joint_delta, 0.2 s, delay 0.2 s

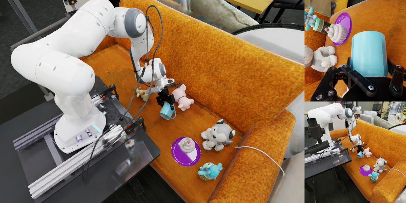R joints 25 80 -14 -91 -33 135 39, 456 -66 78, -22 -72 -65, -25 69 -68, 81. Camera 1 -451 1056, 35 43 -83, 78 -63 0

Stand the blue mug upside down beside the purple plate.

R565466438392572551791460
